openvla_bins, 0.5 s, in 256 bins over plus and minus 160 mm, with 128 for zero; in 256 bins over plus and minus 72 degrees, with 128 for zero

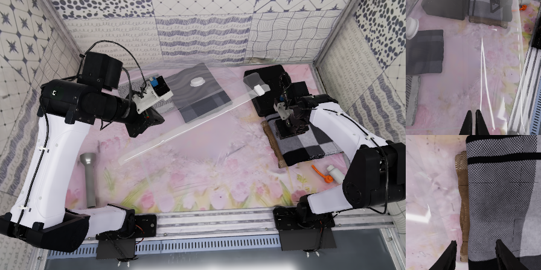R 302 -6 850, 0 30 95, 96 -26 8, 43. L -116 -41 604, 59 13 80, 43 78 -45, 3. Camera 842, -1 -48 -88

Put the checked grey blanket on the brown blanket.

128 154 97 149 114 98 120 128 128 128 128 128 128 0
